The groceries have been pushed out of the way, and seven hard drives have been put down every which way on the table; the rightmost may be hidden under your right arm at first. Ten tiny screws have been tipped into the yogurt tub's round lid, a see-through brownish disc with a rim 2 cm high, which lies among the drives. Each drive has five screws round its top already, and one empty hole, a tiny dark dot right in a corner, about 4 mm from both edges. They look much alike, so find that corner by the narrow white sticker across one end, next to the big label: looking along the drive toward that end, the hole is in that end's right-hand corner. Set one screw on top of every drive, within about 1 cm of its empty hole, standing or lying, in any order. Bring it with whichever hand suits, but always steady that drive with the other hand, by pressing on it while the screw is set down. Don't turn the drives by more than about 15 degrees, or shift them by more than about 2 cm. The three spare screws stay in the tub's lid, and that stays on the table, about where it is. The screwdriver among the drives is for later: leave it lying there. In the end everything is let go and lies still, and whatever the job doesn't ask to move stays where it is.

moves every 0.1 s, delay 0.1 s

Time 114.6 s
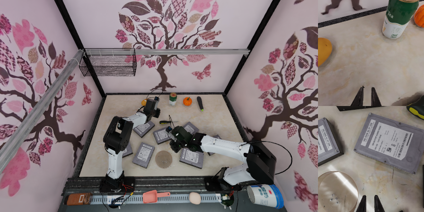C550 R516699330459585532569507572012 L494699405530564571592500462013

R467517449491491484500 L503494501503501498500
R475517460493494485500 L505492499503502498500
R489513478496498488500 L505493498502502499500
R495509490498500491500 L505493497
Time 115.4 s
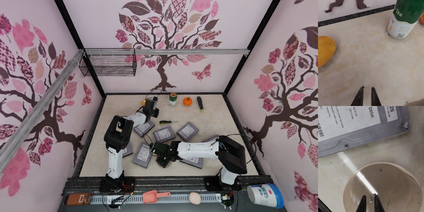C550 R503712312475596515558502581012 L493700406529563572593500463013

R500491500 L504492498
R500491500 L503493498
R500491500 L502493498
R500493500 L501493499
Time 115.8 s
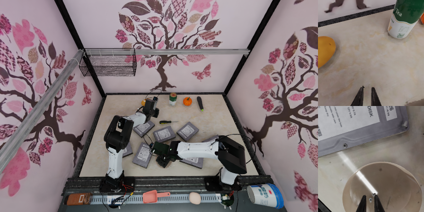C550 R503712312476596515559502581012 L493700406529563572593500463013

R501496499 L501493499
R502497499 L501492499
R501497500 L501493500
R499497500 L501496500
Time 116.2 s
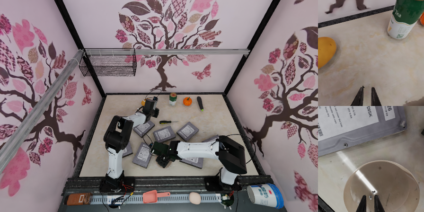C550 R503711311478596516559501580012 L492699406529562573593500463013

R498497501
R498497501
R499498501
R499498500
R499498500
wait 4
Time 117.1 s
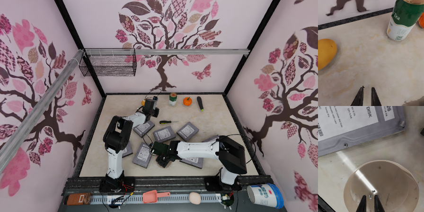C550 R503711311478596516559501580012 L493698406529562573593500463013

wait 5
R500501501
hold
R501501502
R501501502
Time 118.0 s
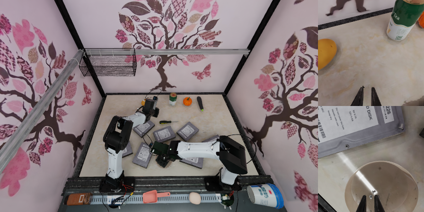C550 R503710312477596516559501580012 L493698406529562573593500463013

R501501502
R501501502
R501501502
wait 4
R501501501
R501501502
R501501502
hold
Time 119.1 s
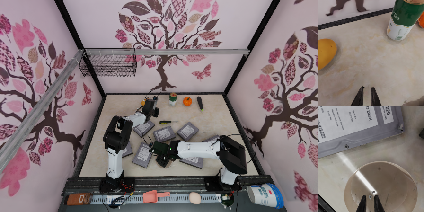C550 R503710312477596516559501581012 L493698406529562573593500463013

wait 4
R501505499499499498500
R502509499499499497500
R503513499498500496500
R504517498498500495500
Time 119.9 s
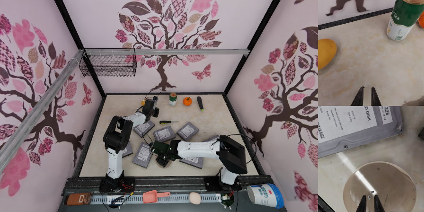C550 R503711312477596516559501581012 L493698406529562573593500463013

R504520498498500495500
R504520498498500495500
R504517498498500495500
R505516498498500495500
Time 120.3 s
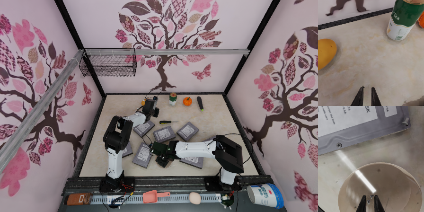C550 R503714312480597515559500581012 L493698406529562573593500463013

R505513498498500496500
R504511498498500497500
R504510498499500497500
R504510498499500497500
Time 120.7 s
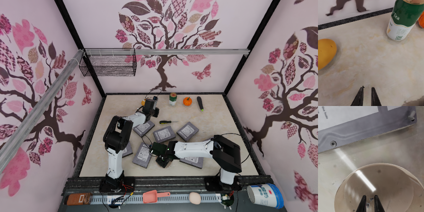C550 R504716312482597514559499581012 L493698406529562573593500463013

R504510498499500497500
R505509498499500497500
R505509498499500497500
R505509498499500497500
R505508498499500497500
R504506498
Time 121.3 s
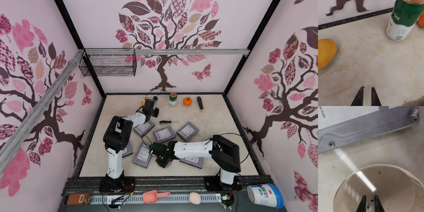C550 R504717312482597514559499581012 L493698406529562573593500463013

R503504498
R503503498
R502502499
hold
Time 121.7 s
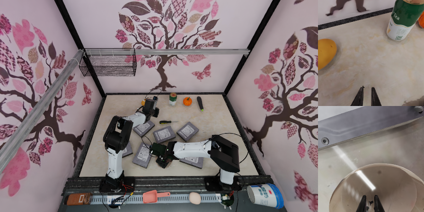C550 R504718312483598513559499581012 L493698406529562573593500463013

hold
R501501499500500499488
R501501499500500499488
hold
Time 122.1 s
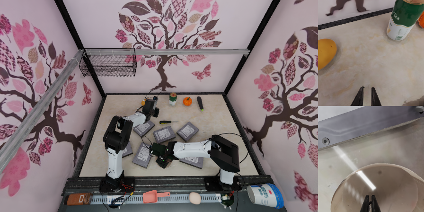C550 R504718312483598513559499581004 L493698406529562573593500463013

R502501501
R502501501
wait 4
R498492501501500502496
R495484502501500504496
R492467504503500508496
R489450507505501513496
R497433512506503517496
R505423518507506521496
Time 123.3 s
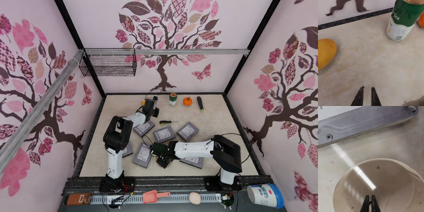C550 R505714312481597514559500581004 L493698406529562573593500463013

R531436524506512517496 L502490503502500499500
R556457524504516510496 L504481506504500498500
R576482523500520503496 L515470503507503497500
R582493523498523500496 L526463498508505496500
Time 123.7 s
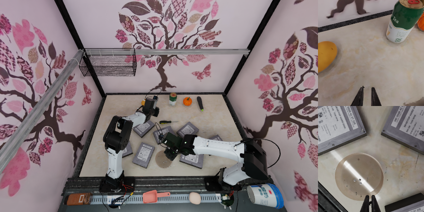C550 R516697319471593522568504573004 L493696407530560574593500463013

R584496523497528499496 L543470482507510496500
R583496522496531500496 L556475470506513497500
R580497520495533500496 L566480459505516497500
R578498518495535500496 L569484452504517497500
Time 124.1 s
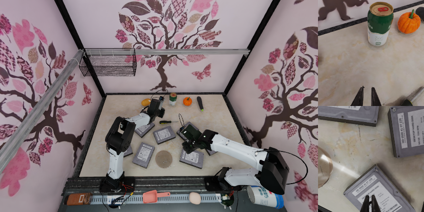C550 R546698328484595526589502546004 L508694401539558571588500453013

R573499513494535501496 L567488449503517498500
R569500511494535502496 L564492447502517498500
R565499509495535503496 L563495447502516498500
R562499508495535503496 L562497448502516498500
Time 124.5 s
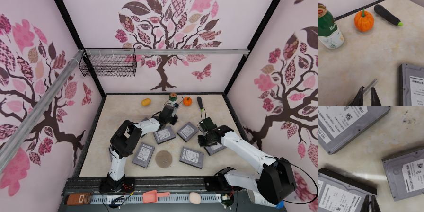C550 R572699334498597523600501506004 L533693385553558562576500435013

R561499506495535504496 L563499449501516498500
R561500507495536505496 L564502451501516499500
R561498509496535505496 L564507452500515500500
R560496512497534505496 L562512449499515501500
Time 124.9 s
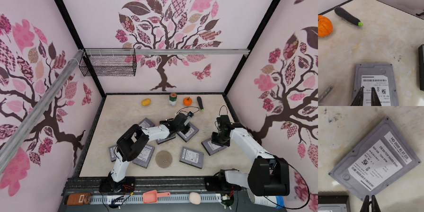C550 R595702334505599511593499464004 L555694366565556551562500422013

R551497513498528505496 L556518448498514503500
R543499512498523505496 L551522448497513504500
R525501511499513504496 L540523458497510505500
R513501509500508503496 L532521467498508504500
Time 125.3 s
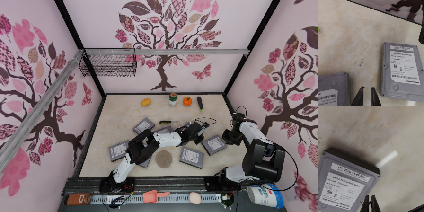C550 R613704336504600501577498436004 L576698349572558538547499412013

R503499508501503503496 L517518482498504504500
R500497508502502502496 L507515492498502503500
R499495509504501501496 L500512499499500503500
R500493509504501501496 L499510501
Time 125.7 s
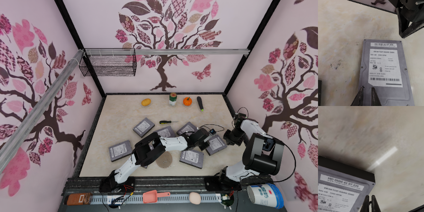C550 R614707336502600497575496434004 L583703341573560533542499409013

R500492509505501501496 L499507502
R500492509505501501496 L499505502
R500492509505501501496 L499503502
R500492509505501501496 L499502502
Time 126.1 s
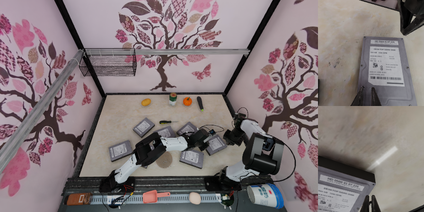C550 R614707336502600497575497434004 L582705341572561533542499409013

R500492508504501500496 L499502502
R500494506503501500496 L499502502
R500496503 L499501502
R500497501 L499502502
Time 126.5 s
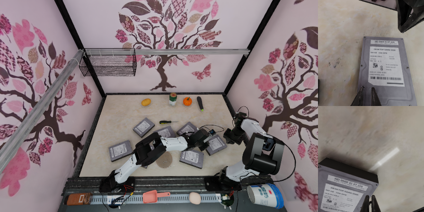C550 R614706338501600499574499433004 L583705341572561533542499409013

R500498500 L499501501
R501498500 L499501501
hold
hold
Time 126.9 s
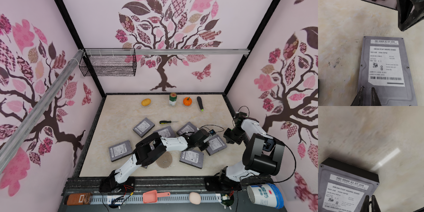C550 R614705338501600500574500433004 L583705341572562533542499409013

hold
L499505500499500501500
R501501499500500499496 L499510500498500503500
R503505498499500498496 L499514499498500503500
R504509497498500497496 L498516498498500503500
R505513497498500497496 L497514498499500503500
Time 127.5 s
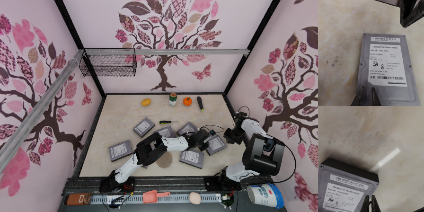C550 R614705338501600501574500433004 L583708341570563532542499409013

R505516495497500496496 L497511499
R503520493496500497496 L497510499499500502500
R503522493495500498496 L497510499
R502520494495500499496 L497514499498500503500
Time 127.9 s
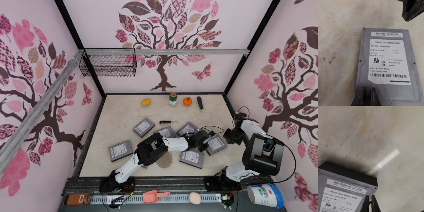C550 R615707338503600501574498433004 L582711341569565532542499409013

R501518494496500499496 L496517498498500503500
R501515494496500499496 L496517498498500503500
R500514493496500499496 L495517498498500503500
R500512493496500499496 L495517498498500503500
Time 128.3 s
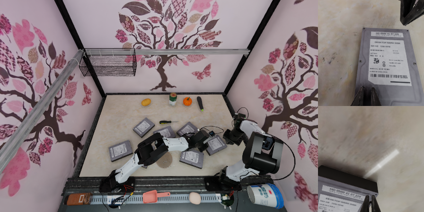C550 R616709339503600500574498433004 L582711341569565532542499409013

R500512493496500499496 L496516497498500503500
R500511493496500499496 L496516497498500503500
R500511492496500499496 L496516497498500503500
R500509493496500500496 L495516498498500504500
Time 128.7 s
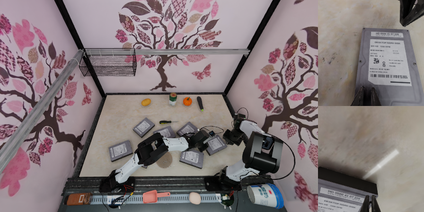C550 R616711338504600500574497433004 L583711341569565532542499409013

R500505496 L495516498498500504500
R500502499 L495516497498500504500
L495516497498500504500
L494516497498500504500
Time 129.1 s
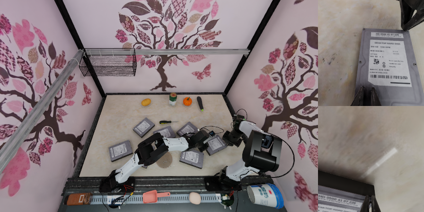C550 R616712337504600497574495433004 L583711342570564532542499409013

L494516498498500504500
L494516498498500504500
R499500500500500500515 L495516497498500504500
R499500500500500500515 L495516497498500504500
R500500500500500500512 L494516497498500504500
L494516498498500504500
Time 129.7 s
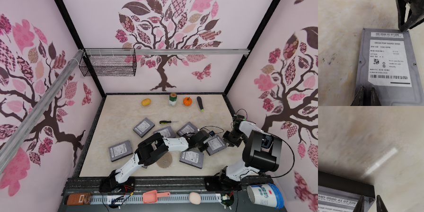C550 R616712337504600497574495433017 L583711342570564532542499409013

L494516498498500504500
L494516497498500504500
L495516497498500504500
L495516497498500504500
L494516498498500504500
L494516498498500504500
R503490507503500499500 L495509498499500502500
R506480514506500498500 L497502498
R506461523511498496500 L498484498501500498500
R506444530516495494500 L498466499502500495500
R493437528520487493500 L489443500503498492500
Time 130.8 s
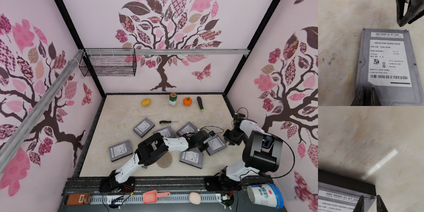C550 R617708340506600501574496432018 L583711342570564532542499409013

R479440521520479492500 L480421500503497489500
R460454513520468492500 L457413496502494490500
R450465510520461492500 L441414496501491490500
R444479506519457492500 L421438495498488496500
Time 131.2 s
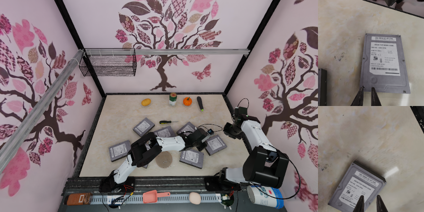C550 R610692346511597524586502449018 L575698339571562533543499410013

R441487506519454492500 L412462495494485502500
R448494506516459494500 L405480493491482507500
R457497506514465496500 L400488490490481510500
R472497508510477498500 L397490488489478512500
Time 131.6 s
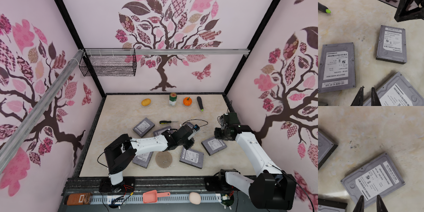C550 R593690343504592539600500491018 L549687337565566538555495416013

R482496508508485499500 L394491488488476513500
R490493510507492500500 L393493487487473515500
R493492510507494501500 L391497485485470517500
R494491509506496501500 L390499482485468518500
